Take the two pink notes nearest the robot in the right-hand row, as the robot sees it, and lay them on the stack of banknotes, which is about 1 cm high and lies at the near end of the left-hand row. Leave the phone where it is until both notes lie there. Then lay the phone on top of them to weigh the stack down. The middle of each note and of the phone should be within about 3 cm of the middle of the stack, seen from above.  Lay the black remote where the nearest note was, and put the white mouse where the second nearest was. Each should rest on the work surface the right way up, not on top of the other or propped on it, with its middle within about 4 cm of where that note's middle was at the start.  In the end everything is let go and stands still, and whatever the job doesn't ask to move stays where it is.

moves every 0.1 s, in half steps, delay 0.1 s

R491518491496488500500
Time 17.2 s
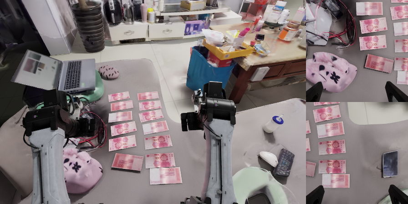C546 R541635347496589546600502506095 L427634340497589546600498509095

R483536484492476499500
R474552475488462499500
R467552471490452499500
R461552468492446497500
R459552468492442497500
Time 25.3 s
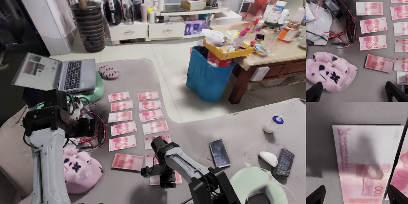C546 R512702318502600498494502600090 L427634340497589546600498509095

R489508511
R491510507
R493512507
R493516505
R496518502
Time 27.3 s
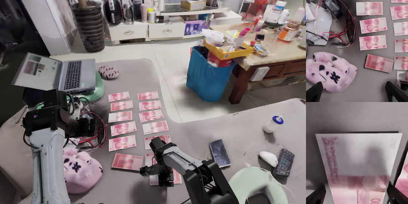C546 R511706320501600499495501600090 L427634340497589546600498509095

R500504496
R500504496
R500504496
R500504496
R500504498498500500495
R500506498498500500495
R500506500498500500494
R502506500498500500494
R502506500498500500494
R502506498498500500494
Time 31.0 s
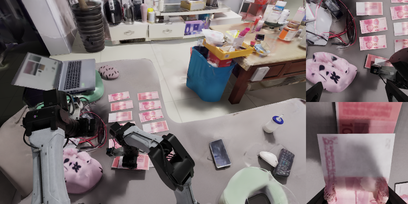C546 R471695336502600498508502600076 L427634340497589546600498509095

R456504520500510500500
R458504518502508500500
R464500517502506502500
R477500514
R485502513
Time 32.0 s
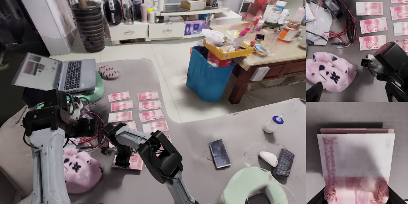C546 R464701339501600497513502599076 L427634340497589546600498509095

R498506504
R498500504
R497498506
R498498504
R498498504
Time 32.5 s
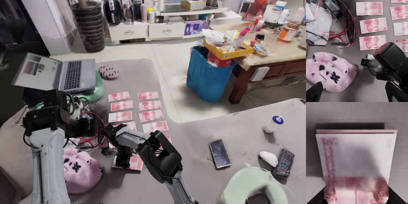C546 R463702339501600497513502599076 L427634340497589546600498509095

R498498504
R500498504
R498496504
R498496504
R498496504
R498496504
R498496504
R500496502
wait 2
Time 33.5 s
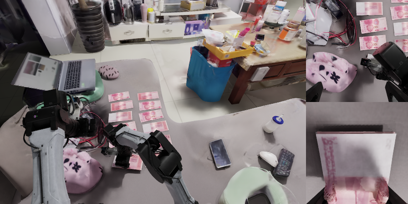C546 R463702339501600498513502599076 L427634340497589546600498509095

hold
R500498500500502498514
R500498500500502498514
R502500500500502498509
hold
R504502498
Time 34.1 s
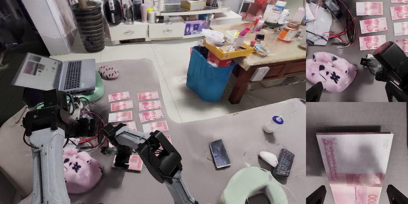C546 R463701339501600498514502599089 L427634340497589546600498509095

R504502498
R504480498500498498500
R506460501
R530450503500492500500
R558446504502490502500
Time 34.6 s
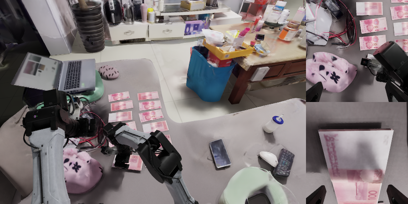C546 R463699339502600497513503599089 L427634340497589546600498509095

R556456500502490502500
R570468501504488502500
R574484501504484502500
R580496500502482502500
R586496508504482504500
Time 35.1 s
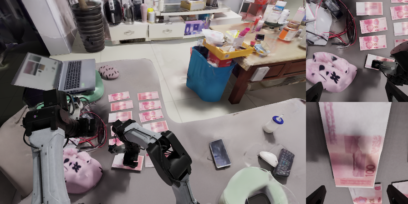C546 R478696338505600494510505599089 L427634340497589546600498509095

R581494514507482507500
R577494512509480507500
R571496511509480507500
R561496510509480507500
R553496509507482507500
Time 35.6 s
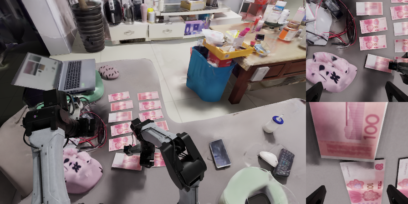C546 R495698339504600494504506600089 L427634340497589546600498509095

R543494510508484505500
R533494507508484505500
R528494505508486505500
R524494502508488505500
R522492504508490505500
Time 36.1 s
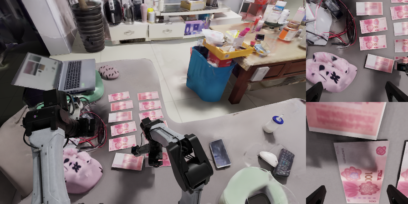C546 R502699340503600495498506600089 L427634340497589546600498509095

R520492504508492505500
R520492504506492505500
R520492502506492503500
R516492502506494503500
R510492499506494503500
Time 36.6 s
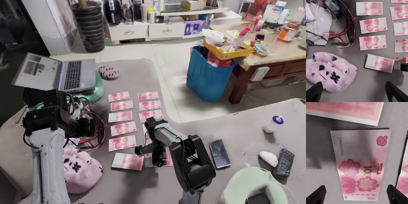C546 R505699341503600495496505600089 L427634340497589546600498509095

R506490501506494503500
R504490500506496503500
R504490500506496503500
R504490500506498503500
R504490500506498503500
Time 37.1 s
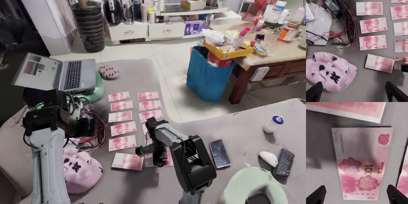C546 R506699341502600496495504600089 L427634340497589546600498509095

R502494500
hold
hold
hold
hold
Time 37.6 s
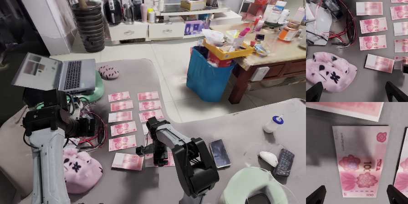C546 R506698341501600498494502600089 L427634340497589546600498509095

R500516504
R501528508
R501534512
R501534510
R499534508
R500532502
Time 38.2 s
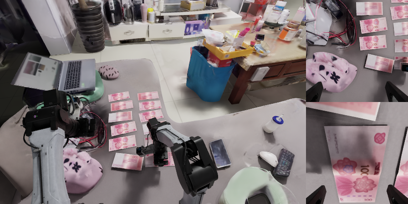C546 R506701342501600499494501600089 L427634340497589546600498509095

R500530502
R500532500
R500532500
R500530500
R500524500
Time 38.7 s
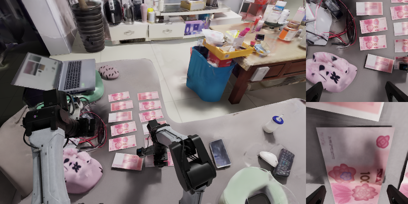C546 R506705342501600499494501600089 L427634340497589546600498509095

R500518500
R500516498
R500514496
R502512496496500500495
R500508496496500500495
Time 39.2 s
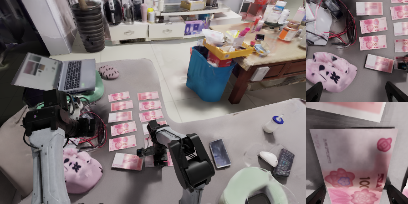C546 R506706343501600499494501600088 L427634340497589546600498509095

R500508498498500500494
R500506500498500500494
R500506500498500500494
R500506500498500500494
R500506498498500500494
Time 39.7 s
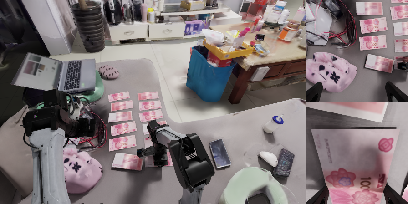C546 R506706343501600499494502600078 L427634340497589546600498509095

R500506498498500500494
R500506498498500500494
R500506498498500500495
R500506498498500500495
R500506498498500500507
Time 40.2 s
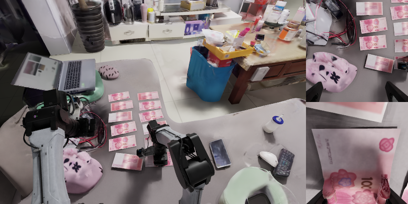C546 R506706343501600499494501600076 L427634340497589546600498509095

R500506498
R500506498
R500506498
R500506498
R500506498
R500506498
R500506498
R500506498
R500506498
R500506498
R500506498
R500506498
R500484498
R500462498498502500500
R484434496498506500500
R468406497500510500500
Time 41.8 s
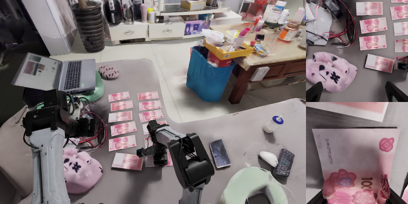C546 R506705342502600497494503600076 L427634340497589546600498509095

R440412494502512500500
R421430484502514500500
R424450476500514500500
R424466478498518500500
R421474484498520500500
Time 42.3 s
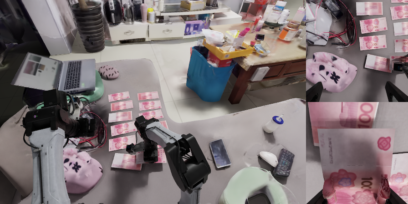C546 R492696342501600498497502600076 L427634340497589546600498509095

R419474488500520500500
R415472490502520502500
R413472489502520502500
R417474490502520502500
R445476491502516502500
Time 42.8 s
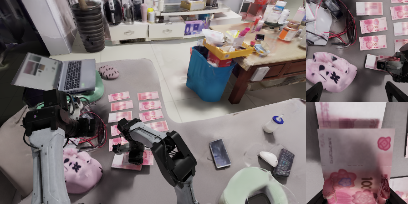C546 R475696340502600497504503600076 L427634340497589546600498509095

R457484490502514502500
R463490492502514502500
R458494496502512502500
R456494496502510502500
R462488498504508504500
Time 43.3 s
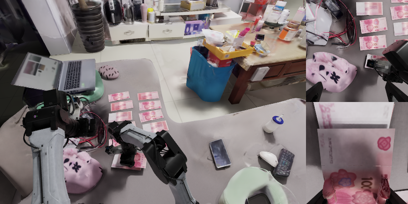C546 R468699338504600496510504599076 L427634340497589546600498509095

R472486503505506507500
R480488504505506507500
R481492504505504507500
R484496502504504504500
R488500499
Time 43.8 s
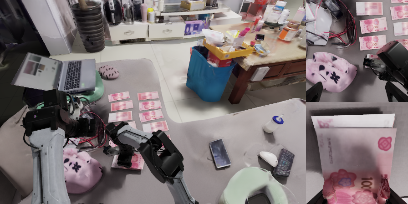C546 R466701339503600497513503599076 L427634340497589546600498509095

R490500497
R490494495
R490490497
R490488497
R490488495
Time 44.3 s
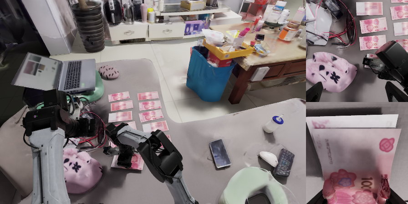C546 R466702339503600497513503599076 L427634340497589546600498509095

R490488495
R490488495
R492488495
R494488497
R496488500
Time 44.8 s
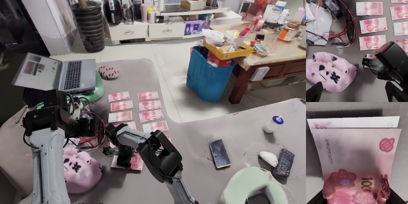C546 R465702339503600497514503599076 L427634340497589546600498509095

R498488502
R498488502
R498488502
R498488502
R498488502
R498490502
R498490502
R498494502
R498496502
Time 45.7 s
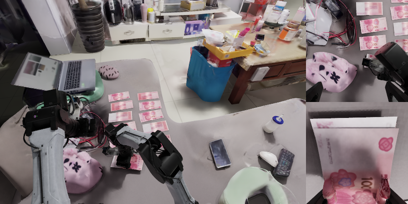C546 R465701339502600497514502599076 L427634340497589546600498509095

hold
hold
R500500500500500502514
R500500500500500500514
R500500500500500500509
